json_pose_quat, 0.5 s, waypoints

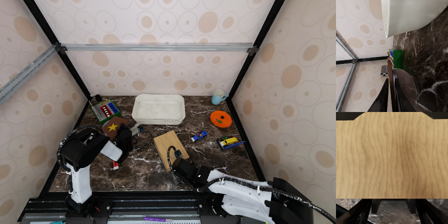R 163 -132 36, 44 21 -87, 43 -90 0, 83. L 423 222 79, 91 38 -17, -16 -6 -98, 13. Camera -58 -53 795, 64 -2 -77, -1 -100 1
{"right": {"position": [0.163, -0.132, 0.036], "rotation": [0.056, -0.943, -0.216, -0.248], "gripper": 0.083}, "left": {"position": [0.423, 0.222, 0.079], "rotation": [0.537, -0.635, 0.428, -0.353], "gripper": 0.013}}

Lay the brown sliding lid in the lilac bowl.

{"right": {"gripper": 0.084}, "left": {"position": [0.423, 0.222, 0.067], "rotation": [0.537, -0.635, 0.427, -0.355], "gripper": 0.028}}
